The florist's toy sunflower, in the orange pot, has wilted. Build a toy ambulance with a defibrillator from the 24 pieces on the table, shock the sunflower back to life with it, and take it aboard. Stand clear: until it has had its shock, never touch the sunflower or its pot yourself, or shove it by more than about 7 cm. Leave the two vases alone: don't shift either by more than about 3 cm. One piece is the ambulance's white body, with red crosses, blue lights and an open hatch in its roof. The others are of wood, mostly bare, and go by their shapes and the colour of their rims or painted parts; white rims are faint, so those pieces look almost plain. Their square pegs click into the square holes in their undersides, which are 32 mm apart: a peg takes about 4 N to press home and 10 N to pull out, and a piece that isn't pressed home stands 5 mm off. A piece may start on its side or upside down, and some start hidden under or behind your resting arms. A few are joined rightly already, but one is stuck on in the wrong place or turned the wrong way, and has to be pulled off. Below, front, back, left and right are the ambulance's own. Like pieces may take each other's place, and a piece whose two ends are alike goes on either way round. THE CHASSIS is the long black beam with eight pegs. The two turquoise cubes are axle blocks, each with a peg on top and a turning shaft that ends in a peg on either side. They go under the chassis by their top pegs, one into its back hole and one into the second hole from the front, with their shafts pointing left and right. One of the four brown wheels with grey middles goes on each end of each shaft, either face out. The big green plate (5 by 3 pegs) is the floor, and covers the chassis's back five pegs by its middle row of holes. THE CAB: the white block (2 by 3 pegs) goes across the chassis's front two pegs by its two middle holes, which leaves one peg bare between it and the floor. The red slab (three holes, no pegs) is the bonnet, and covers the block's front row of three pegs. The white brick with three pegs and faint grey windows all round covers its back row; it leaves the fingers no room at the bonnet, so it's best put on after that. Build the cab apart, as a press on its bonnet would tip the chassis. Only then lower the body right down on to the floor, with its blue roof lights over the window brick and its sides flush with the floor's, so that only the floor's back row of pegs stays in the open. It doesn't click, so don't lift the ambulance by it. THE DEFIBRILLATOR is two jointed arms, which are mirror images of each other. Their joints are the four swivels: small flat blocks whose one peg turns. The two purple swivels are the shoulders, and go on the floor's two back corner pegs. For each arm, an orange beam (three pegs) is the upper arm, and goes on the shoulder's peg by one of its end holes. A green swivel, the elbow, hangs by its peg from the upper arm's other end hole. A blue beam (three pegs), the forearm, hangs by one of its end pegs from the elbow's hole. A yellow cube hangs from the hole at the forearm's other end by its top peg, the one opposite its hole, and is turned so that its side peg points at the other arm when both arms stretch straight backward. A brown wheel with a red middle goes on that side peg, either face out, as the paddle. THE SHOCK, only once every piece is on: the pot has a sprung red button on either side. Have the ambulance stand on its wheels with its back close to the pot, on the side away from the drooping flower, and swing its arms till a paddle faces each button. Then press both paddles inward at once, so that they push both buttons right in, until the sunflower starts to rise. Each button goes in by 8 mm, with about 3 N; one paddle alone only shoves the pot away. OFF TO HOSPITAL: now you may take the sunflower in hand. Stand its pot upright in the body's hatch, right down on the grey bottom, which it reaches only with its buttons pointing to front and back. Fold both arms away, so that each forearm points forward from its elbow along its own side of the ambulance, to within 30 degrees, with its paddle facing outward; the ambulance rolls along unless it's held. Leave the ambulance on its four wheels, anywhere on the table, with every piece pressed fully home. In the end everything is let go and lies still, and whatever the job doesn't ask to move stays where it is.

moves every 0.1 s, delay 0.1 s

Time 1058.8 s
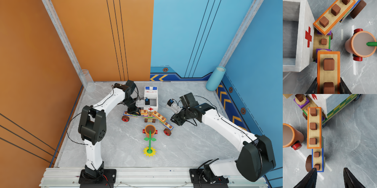C550 R549685358465587534568499574045 L498690370547588495496496400031

L501493503502501498490
L501493503502501498490
L501493503502501498490
L501493503502501498490
L501493503502501498490
L501493503502500498490
L501493502
L501493502
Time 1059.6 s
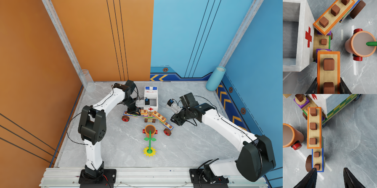C550 R549685358465587534568499574045 L498689370548588495496497400031

L501493502
L502497504503500499490
L503499506504500499490
L503502507504500500490
L503503506504500500490
L503506505503500501490
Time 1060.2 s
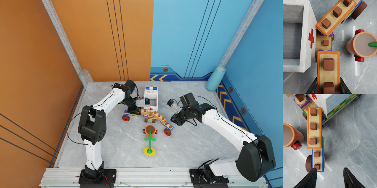C550 R549685358465587534568499574045 L498689371549587497496499400031

L503509505503500502490
L502511504503500503490
L500512503502500503490
L499512502501500503490
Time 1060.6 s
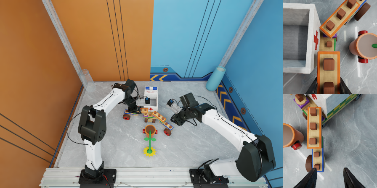C550 R549685358465587534568499574045 L499689373550587499496502400031

L499510501501500503490
L499510501501500504490
L499509501501500504490
L499509500501500504490
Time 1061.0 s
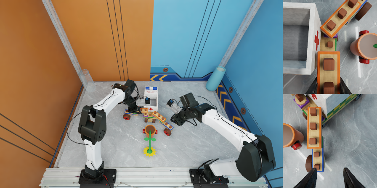C550 R549685358465587534568499574045 L499690373550587500496502400031

L499509500501500504490
L499509500500500503490
L499509500500500503490
L499509500500500503490
L499509500501500503490
L499508500501500503490
L499508500501500503490
L499506500501500503490
L499506500501500503490
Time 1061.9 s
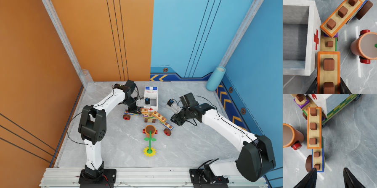C550 R549685358465587534568499574045 L499691373549587500496502400031

L499506500500500503490
L499506500
L499506500
L499505500
L499504500
L499504500
L500503500
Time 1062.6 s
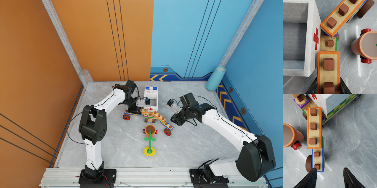C550 R549685358465587534568499574045 L499691373548588500496502400031

L499502500
hold
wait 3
L501501498
L502501496
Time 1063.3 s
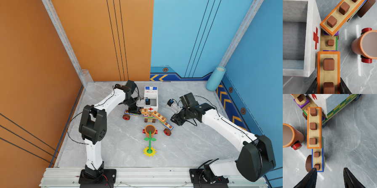C550 R549685358465587534568499574045 L499692373547588500496502400031

L502501497
L500501498
hold
hold
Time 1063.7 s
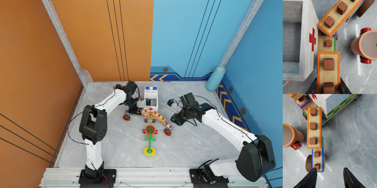C550 R549685358465587534568499574045 L499692372547588499495502400031

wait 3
L500497500
L500497500
L500497500
L500497500
L500497500
L500497500
L500497500
L500497500
L500497500
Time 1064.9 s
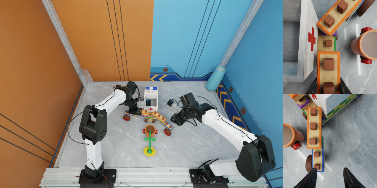C550 R549685358465587534568499574045 L499693372547588499495502400031

L500497500
L500497500
L500497500
L499497500
L500497500
L500497500
L500497500
L500497500
L500497500
L500497500
L500497500
L500497500
L500497501
L500497501
L500498501
L500498501
L500498501
L500498501
L501498500
L501498500
L501498500
L500498501
L500498501
L500498501
L501498500
L501498500
L500498501
L500498501
L500498501
L501498500
L501498500
L500498500
L500498501
L500498501
L500498500
L501498500
L501498500
hold
L500498501
hold
L500498501
L500498502501500500490
L500498502
L501498502
L501498502
L501498502
L500498502
L500498502
L500498502
L501498502
L501498502
L501498502
L501498502
L501498502
L500498502
hold
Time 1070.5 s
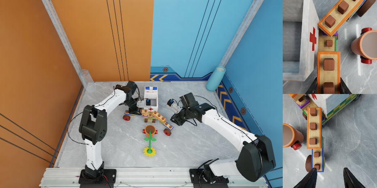C550 R549685358465587534568499574045 L499692373547588500496503400031

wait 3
L500502500
L500504500499501501490
L500506500
L500508500498500501490
L500511499497500502490
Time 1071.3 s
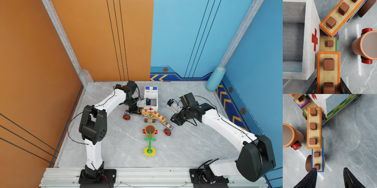C550 R549685358465587534568499574045 L499692373547588501495503400031

L500513499497500502490
L498515499496500502490
L497518499496500503490
L496520498495500504490
L496522496495500504490
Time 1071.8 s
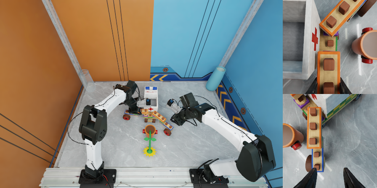C550 R549685358465587534568499574045 L499692373546589501496503400031

L496521496495500504490
L497521496495500503490
L496524495494500504490
L495528494493500505490
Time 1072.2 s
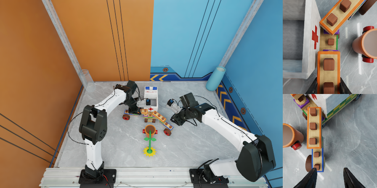C550 R549685358465587534568499574045 L499692373545589501496503400031

L491533492492499507490
L488538489490499509490
L485540487489499511490
L482545484488499513490
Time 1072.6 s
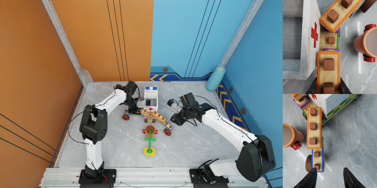C550 R549685358465587534568499574045 L498693373544590501496503400031

L482545484488499513490
L482545484488499512490
L488536487490499508490
L494527491492500504490
L499520494494500501490
L504512497496501499490
L504513496496501499490
L503513497496501499490
L502513497496501499490
L503513497496501499490
L503513497496501499490
L503513497496501499490
L503513497496501499490
L503513497496501499490
L503513497496501499490
L502513497496500499490
L501512497496500499490
L500512497497500501490
L499512496497500501490
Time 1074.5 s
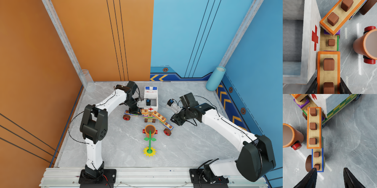C550 R549685358465587534568499574045 L499694374546589500495503400031

L498512496497500502490
L498511497497500502490
L498511496497500502490
L497511497497500502490
L497512497497500502490
L497511497497500502490
L498511496497500502490
L498511496497500502490
L498511496497500502490
L497512497497500502490
L497511497497499502490
L497511497497499502490
L497507495497500502490
L497502494497500502490
L497502493497500502490
L496502493497499502490
L496502492497499502490
L496502491497499502490
L496503490497500502490
L496503490497500502490
L496503489497500502490
L496504488497499502490
L495504489497499502490
L495504489497499502490
L495504489496500503490
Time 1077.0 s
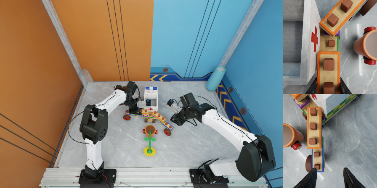C550 R549685358465587534568499574045 L500694373547588501495503400031

L495504489496499503490
L495504489496499503490
L495504489496499503490
L495504489496499503490
L495504489496499503490
L495504490497500503490
L495504490497500503490
L495504490497500503490
L496500492498500502490
L497497495499500501490
L498494497501500500490
L500490499502500499490
L499492498502500500490
L499493497502500501490
L499493497
L499493497
L498493498
L498494498
L498494498
L498494499
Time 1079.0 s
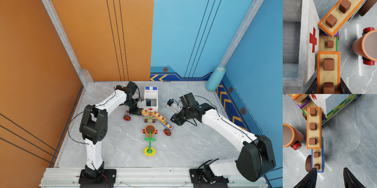C550 R549685358465587534568499574045 L500694373547588500495503400031

L498494499
L498494500
L498494500
L498493500
L498494500
L498494500
L498493500
L498493500
L498494500
L498494500
L498493500
L498493500
L498493500
L497494500
L497494500
L498494500
L498494501
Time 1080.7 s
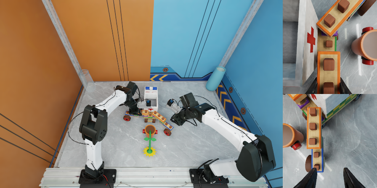C550 R549685358465587534568499574045 L500694372547588500495503400031

L498494501
L499494501
L499494501
L498494501
L498493501
L498493501
L498493501
L499493502503499500490
L499493502503499500490
L499494502
L500495502
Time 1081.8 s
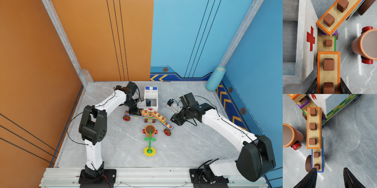C550 R549685358465587534568499574045 L499693372546589501495503400031

L500496502
L500495502
L501495503
L501495503
L501495503
L501495503
L501495503
L501495503
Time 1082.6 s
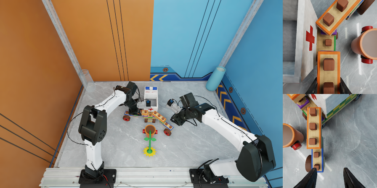C550 R549685358465587534568499574045 L499693372546589501495504400031

L501496503
L501497502
L501499502
L500499502
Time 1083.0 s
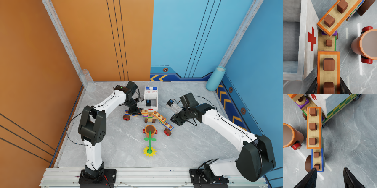C550 R549685358465587534568499574045 L499692372546589502495505400031

L501499502
L500499502
L500499502
L500499502
L500499502
L501499502
L500499502
hold
hold
hold
L500499502
hold
hold
hold
hold
hold
hold
hold
hold
L501500502
L501500502
L501500502
L500500502
L500500502
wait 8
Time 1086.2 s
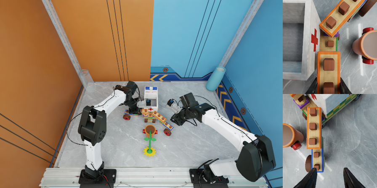C550 R549685358465587534568499574045 L499692373547588503495506400031

hold
hold
hold
hold
hold
hold
hold
hold
hold
L499502499
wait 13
L500503499499500501490
L500505499
L500507499498500501490
L500509499497500502490
L500510498497500502490
L499509498497500502490
L498508498498500502490
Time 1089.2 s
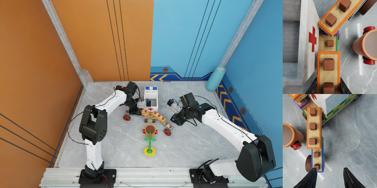C550 R549685358465587534568499574045 L500694373546589501495504400031

L497511497497500503490
L496513496497499504490
L495515496496499504490
L495515496496499504490
L495515496496499504490
L493519494495499505490
L492522494495499506490
L488528491493499509490
L484534489492498512490
L480539486490498514490
L476544483488498517490
L477544483488498516490
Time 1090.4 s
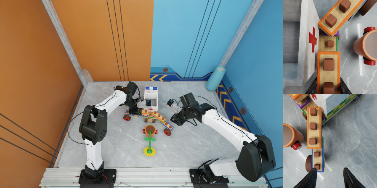C550 R549685358465587534568499574045 L500694373547588501495504400031

L477544483488498516490
L483535487491499512490
L489526491493499509490
L494519494495499505490
L498511497498500502490
L497512497498500503490
L497512497498500503490
L497512497497499504490
L497512497497499504490
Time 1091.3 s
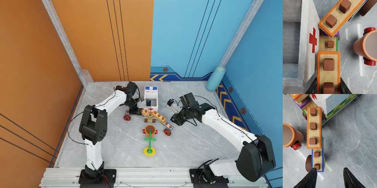C550 R549685358465587534568499574045 L500694373547588501495504400031

L497512497497499504490
L496512497497499504490
L496512497497499504490
L496512497497499504490
L495507497498499503490
L494503497497499503490
L493503496497499503490
L494502495498500503490
L493503495497500503490
L492503494497499503490
L492503494497500503490
L491503494497500503490
L491503494497500503490
L490503493497499503490
L490504493497499503490
L490504493497499503490
L490504493497499504490
L490504494497499504490
L490504494497499504490
L490504494497499504490
L490504494497499504490
L490504493497499504490
L491503495498499504490
L492503495498500503490
L492503495498500503490
L492503495498500503490
L492503495498499503490
L493503495499499503490
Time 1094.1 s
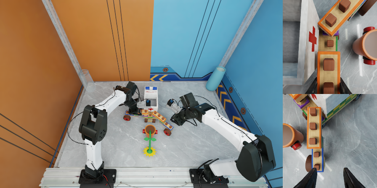C550 R549685358465587534568499574045 L499694373547588501495504400031

L493503495499499503490
L496498497500500502490
L498493499501500500490
L499493499501499501490
L500493499502499503490
L500493499501499503490
L500493499
L499493500
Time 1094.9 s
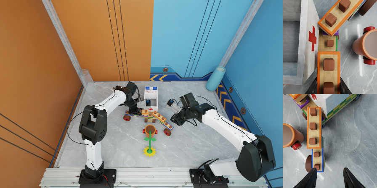C550 R549685358465587534568499574045 L499694372546589500495503400031

L500493501
L501492502
L502491501
L502491501
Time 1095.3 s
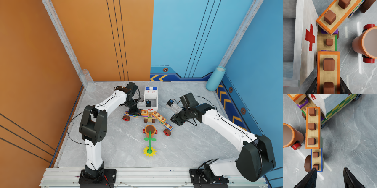C550 R549685358465587534568499574045 L499695372544590500495503400031

L503491502
L503490502
L504490503503499498490
L504490504503499498490
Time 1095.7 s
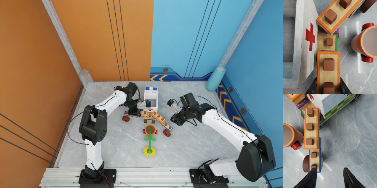C550 R549685358465587534568499574045 L498695371544590500495502400031

L504490504503499498490
L504490504503499498490
L504490504503499498490
L504490504503499498490
L504490504503500498490
L504490504503500498490
L504490504503500498490
